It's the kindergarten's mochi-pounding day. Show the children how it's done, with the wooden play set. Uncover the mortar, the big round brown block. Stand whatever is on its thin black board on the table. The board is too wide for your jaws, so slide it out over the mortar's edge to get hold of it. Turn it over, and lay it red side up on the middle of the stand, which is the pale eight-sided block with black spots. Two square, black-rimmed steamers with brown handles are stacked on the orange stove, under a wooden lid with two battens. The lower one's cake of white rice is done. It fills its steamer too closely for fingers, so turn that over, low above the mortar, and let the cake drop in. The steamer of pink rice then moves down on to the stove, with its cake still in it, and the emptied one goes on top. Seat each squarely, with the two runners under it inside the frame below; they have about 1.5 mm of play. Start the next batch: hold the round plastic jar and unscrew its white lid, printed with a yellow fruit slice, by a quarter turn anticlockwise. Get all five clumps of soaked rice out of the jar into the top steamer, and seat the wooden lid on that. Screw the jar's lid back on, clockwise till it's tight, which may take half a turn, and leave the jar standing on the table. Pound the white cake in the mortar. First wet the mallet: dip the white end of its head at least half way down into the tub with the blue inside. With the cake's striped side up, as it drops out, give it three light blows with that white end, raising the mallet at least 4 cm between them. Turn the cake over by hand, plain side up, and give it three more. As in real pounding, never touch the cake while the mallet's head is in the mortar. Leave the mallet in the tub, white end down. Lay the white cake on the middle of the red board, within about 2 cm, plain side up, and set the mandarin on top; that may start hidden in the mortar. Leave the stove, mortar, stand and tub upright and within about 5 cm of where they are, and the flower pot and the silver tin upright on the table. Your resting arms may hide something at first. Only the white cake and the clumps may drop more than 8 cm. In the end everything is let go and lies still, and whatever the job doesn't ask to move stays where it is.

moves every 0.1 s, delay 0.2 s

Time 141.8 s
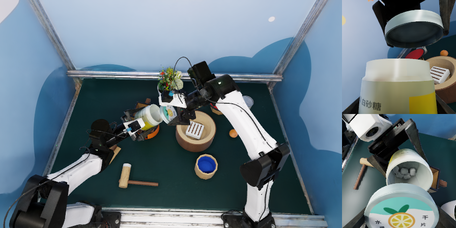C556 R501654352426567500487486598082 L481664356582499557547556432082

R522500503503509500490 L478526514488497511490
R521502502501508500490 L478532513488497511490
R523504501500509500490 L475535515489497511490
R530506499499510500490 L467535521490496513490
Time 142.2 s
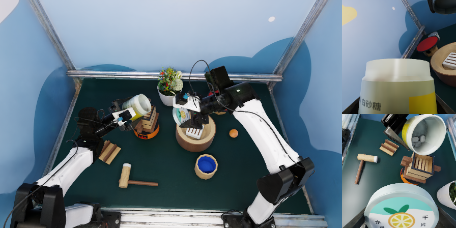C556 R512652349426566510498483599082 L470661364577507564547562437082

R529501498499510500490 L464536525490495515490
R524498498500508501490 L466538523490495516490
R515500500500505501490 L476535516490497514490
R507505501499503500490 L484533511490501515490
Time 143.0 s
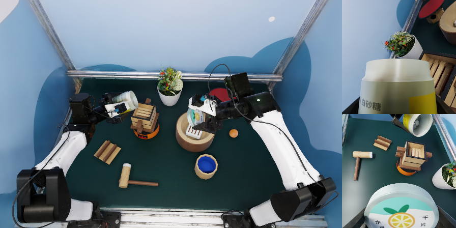C556 R524651347427565520512484598082 L455670377566531568532571437082

R499506503 L508529497487513522490
R499505502 L507531494486512521490
R499505502 L505532492485511520490
R499505502 L503531490486508516490
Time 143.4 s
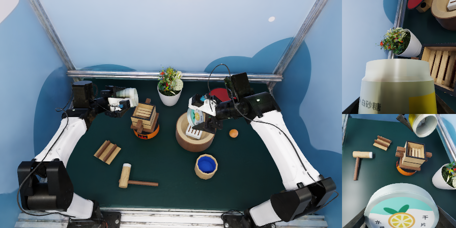C556 R524652347427565520512484598082 L456668381565544562509576436082

R499505502 L502529489486506513490
R499504502 L502528488487503509490
R499504502 L502525489488502507490
R500503501 L503523490489501506490
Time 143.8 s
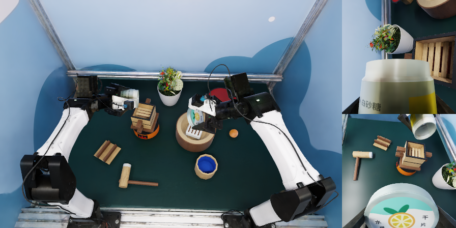C556 R524652347427565520512484598082 L457670381560557556491575434082

L503520491490501506490
L503519492490501506490
L502519493490500506490
L502520493490500505490
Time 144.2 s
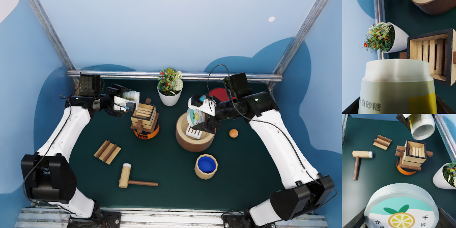C556 R524653348427566519512484598082 L457671380556562555486573433082

L502520493490500505490
L502520492490500506490
L502519493490500506490
L502519493490500506490
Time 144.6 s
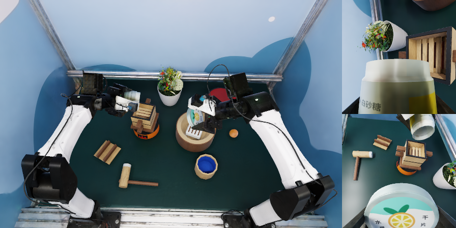C556 R524653348427566519512484598082 L458671380553565555481572433082

L502520493490500506490
L501520493490500506490
L501520492490500506490
L501520492490500506490
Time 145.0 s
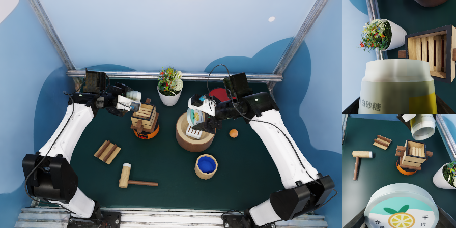C556 R524653348427566519512484598082 L459670380549568555477571433082

L501520492490499506490
L502520493490499506490
L501520493491499506490
L501519493491500507490
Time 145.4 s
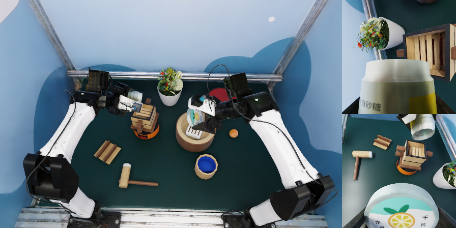C556 R524653348427566519512484598082 L459670380545571555473569433082

L500519493491500507490
L501518493491500509490
L502519493490499511490
L503519492490499515490
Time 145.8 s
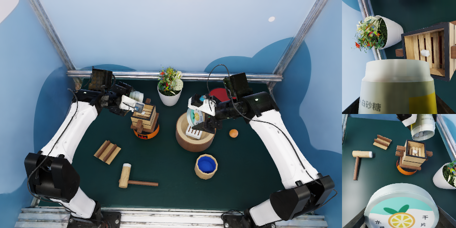C556 R524653348427566519512484598082 L460670380540573555469568433082

L503520492490499518490
L502520491490498520490
L499521491490497522490
L497522491490497524490
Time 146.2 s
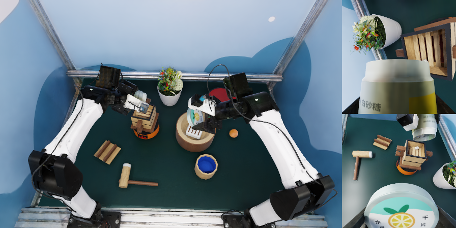C556 R524653348427566519512484598082 L463669380532577556461564434082

L496523491490497525490
L495523490490496526490
L493523490490496527490
L492522490491496528490
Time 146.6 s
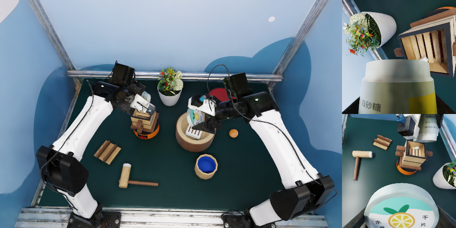C556 R524653348427566519512484598082 L466668381516581556449556434082

L491521490491496530490
L490521491491495531490
L490522492492495532490
L486522491492495526490
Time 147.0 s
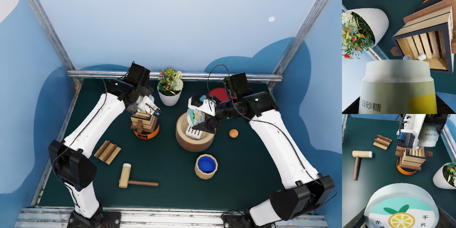C556 R524653348427566519512484598082 L470669381499583556439544434082

L484522490492495526490
L485519490492495528490
L485517492493495525490
L486518491493496525490
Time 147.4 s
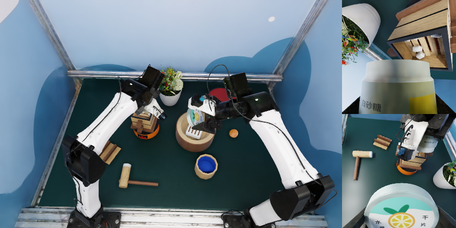C556 R524653348427566519512485598082 L472670381483581557433533434082

L486519489493496525490
L484516490493496522490
L484515491493496518490
L482514491493496514490
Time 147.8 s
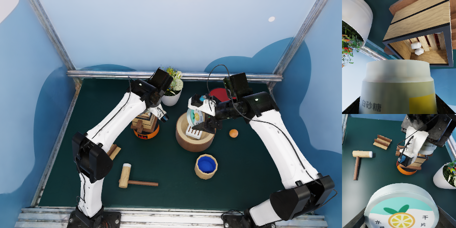C556 R524653348427566519512485598082 L473671381472577558429524434082

L482513490493496513490
L483514490492497512490
L484514490492497512490
L485513491493497510490
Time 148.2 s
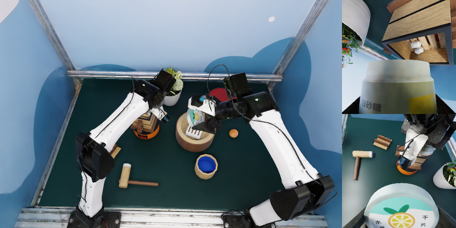C556 R524653348427566519512485598082 L473671381469575558429521433082

L489510492494498508490
L492506493496498505490
L495503494497499503490
L497502497
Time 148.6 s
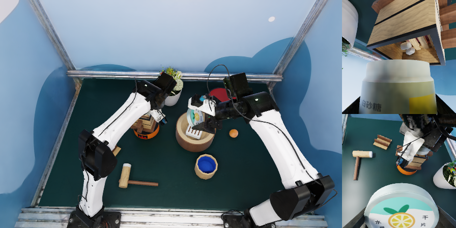C556 R524653348427566519512485598082 L470674380462575554428513431082

L499501499
hold
hold
hold
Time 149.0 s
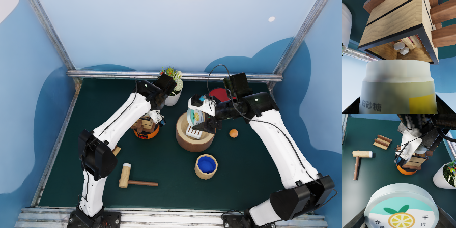C556 R524653348427566519512485598082 L469674379459575552429510431082

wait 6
L498498501500500494490
L495496501500499488490
L493489501500499480490
L493481499501500474490
L497474494502501471490
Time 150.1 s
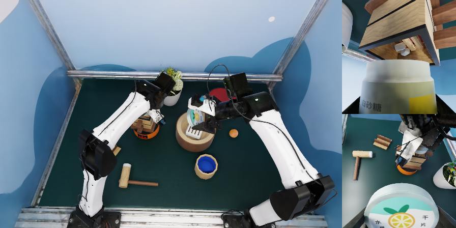C556 R524653348427566519512485598082 L468675380462577551430512430082

L503471490503502469490
L511477487503503468490
L515487486503504467490
L518493486502504466490
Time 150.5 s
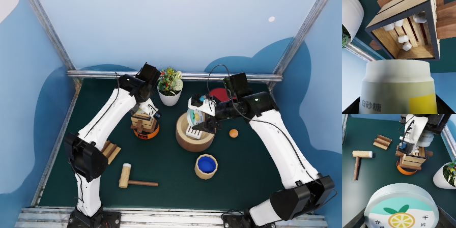C556 R524653348427566519512485598082 L464670380479584550436527428082

L521493487503504466490
L524488490505503465490
L525486490507503464490
L526483490507503463490
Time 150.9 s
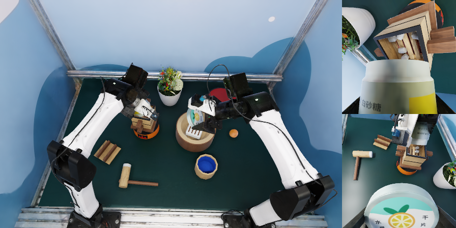C556 R524653348427566519512485598082 L465672374500588547445540426082

L525482490508503463490
L526480491508504463490
L527480491508504463490
L528478492508505463490
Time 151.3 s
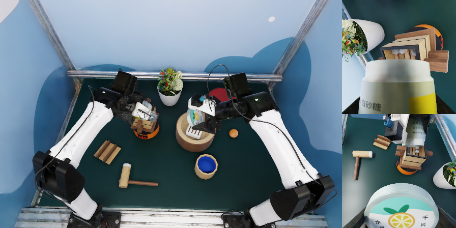C556 R524653348427566519512485598082 L467673370521585548460552425082

L528477491509505462490
L528475491510506462490
L527473490510506462490
R485497500498496501490 L527470491511506463490
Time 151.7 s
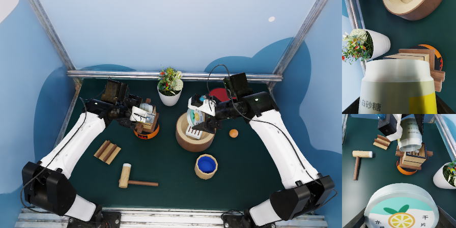C556 R524653348427566519512485598082 L470675366542577549478561424082

R470494499497492502490 L526468491511507465490
R467493500497491502490 L524467492511507470490
R461495502496490502490 L522466492511508472490
R459497503494490502490 L521467491511508473490
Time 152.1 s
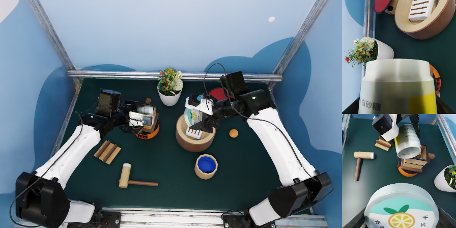C556 R520652348427566516508485599082 L474676363558563551497565424082

R454496505494489503490 L519469489511508473490
R466498502494492503490 L516470490511508478490
R471501501495494502490 L516469490512508478490
R475502500495495502490 L516468489512508478490
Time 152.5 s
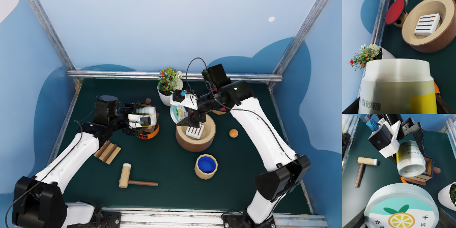C556 R508651351425566507498487599082 L476676361568551553510564424082

R472500503497495502490 L515469487512508477490
R475503502496496502490 L514469487511508480490
R481506502496497501490 L515467486512508479490
R486506502497499501490 L517466485513508478490
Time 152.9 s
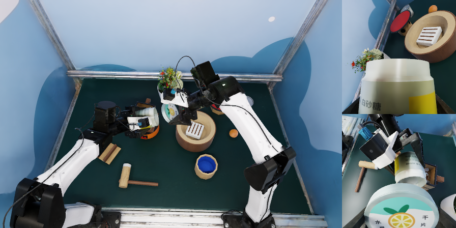C556 R500652352425566503493488599082 L478676360574541554520562425082

R488505502 L517468483513509478490
R489504503 L516468484512509481490
R490504504 L516466484513508478490
R492504504 L517467483513507474490
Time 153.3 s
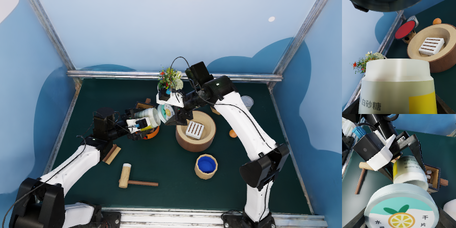C556 R498654352425567500492490599082 L480676359578529556531559425082

R492504503 L516470482513507474490
R493503503 L514470483512507476490
R493503503 L510468486513507482490
R493504503 L507466487514506487490
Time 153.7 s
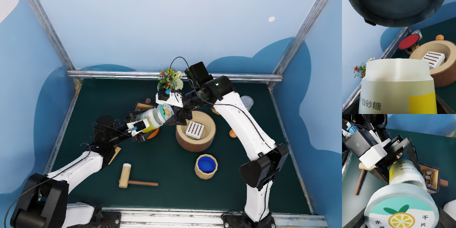C556 R497654353425566501492490599082 L483675357581514557543552426082

R494502502 L505470487514506492490
R495499501 L505477487512506495490
R497496500 L505483487510506496490
R498495500 L505485487509506497490
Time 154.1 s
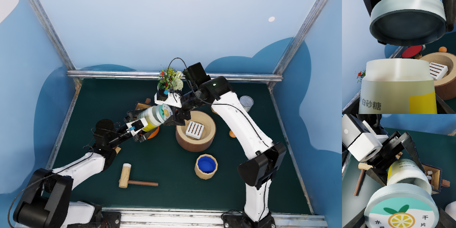C556 R496656353425567500492492599082 L484671357582503557548550428082

R499496500 L505486488508505498490
R500498499 L504486491508504498490
L502487494507503498490
L500488496506501499490
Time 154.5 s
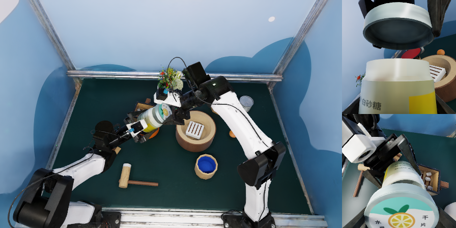C556 R495655353425566500492491599082 L485670355584501555547551428082

L499492498504500499490
L499496500
L499498501
hold
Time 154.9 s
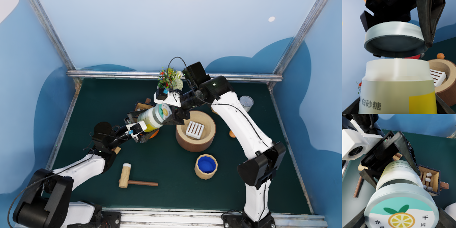C556 R495655353424565500492491599082 L485667353585496552546554430082

L499501501
L499501501
hold
L499502501
L499503501
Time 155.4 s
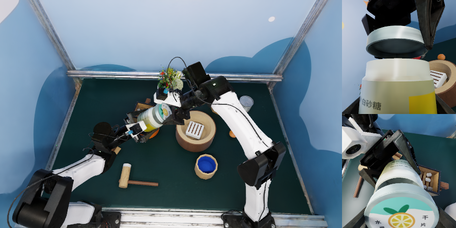C556 R495655353424565500492491599082 L485666353585495552546555430082

L500503501
L500503500
L500502500
L500502501
L500502501
hold
R500506500500501498490
R499509500499501497490
R499511501500502496490
R499508501501502496490
R495503500502501497490
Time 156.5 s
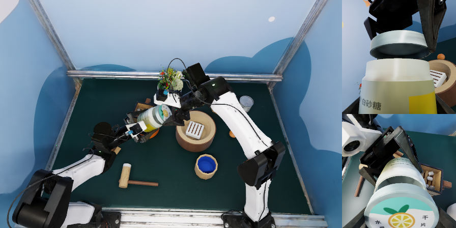C556 R495656353425566499492493599082 L485667353585496552546555430082

R492495500504501499490
R493493501504501500490
R495493503504502500490
R498494505503502500490
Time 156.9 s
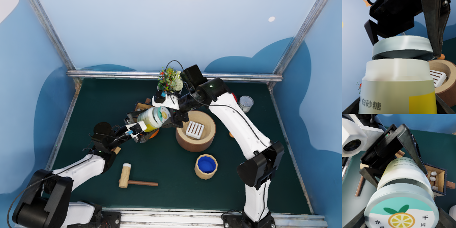C556 R494658352426567498491493599082 L485667353585496552546555430082

R499494505503502500490
R499495505503502499490
R500494505503502499490
R499495504503502499490
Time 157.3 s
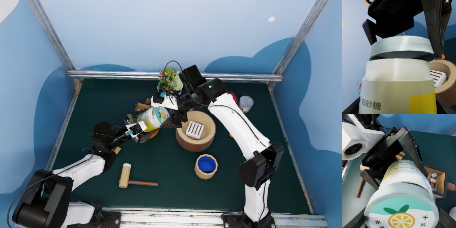C556 R493658352426567498491493599082 L485667353585496552546555430082

R500500502
R500503501
R500503501
R500502501
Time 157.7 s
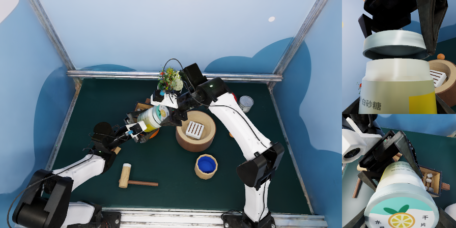C556 R493656353426567501492490599082 L485667353585496552546555430082

hold
hold
hold
hold
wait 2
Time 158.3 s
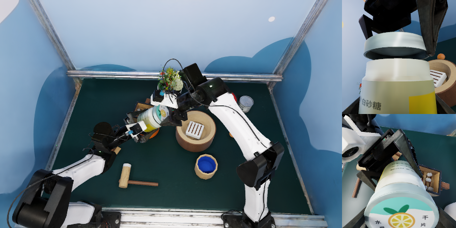C556 R493656353426568501493490599082 L485667353585496552546555430082

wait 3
R499500499
R497501499
R495504499499501501490
R494506500498501501490
R493508501497502500490
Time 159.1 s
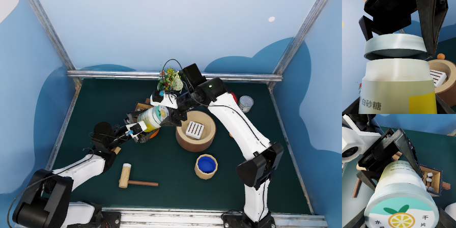C556 R493656353426568501492490599082 L485667353585496552546554430082

R493509501497502500490
R495509501498502500490
R495510501498502499490
R493511501498502499490
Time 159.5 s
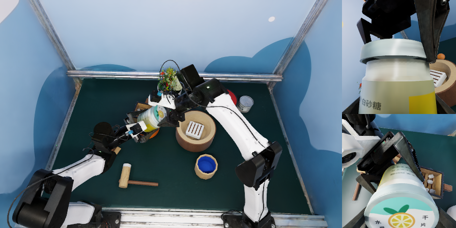C556 R491657353426567501494492599082 L485667353585496553546554430082

R493508500 L501498498
R492509499 L501498498
R492510499498500501490 L501498498
R492509499 L501498498
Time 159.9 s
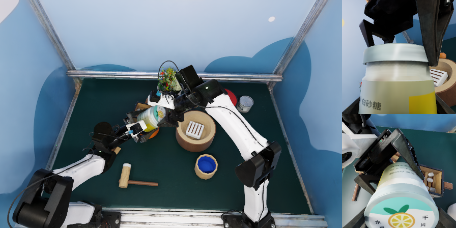C556 R491658353427568502496493600082 L485667354584496554547554430082

R492507497 L501498498
R494505497 L500498499
R496503497
R496503497 L500498499
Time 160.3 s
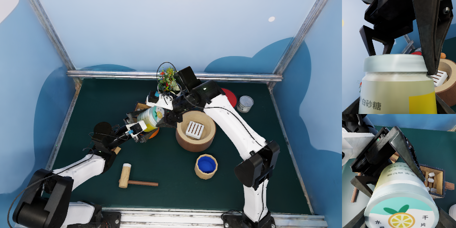C556 R490660354427568502497493600082 L485667354584496553547554430082

R497502498
R498501497 L501498499
R499500497 L501497498
R499500497 L501497498
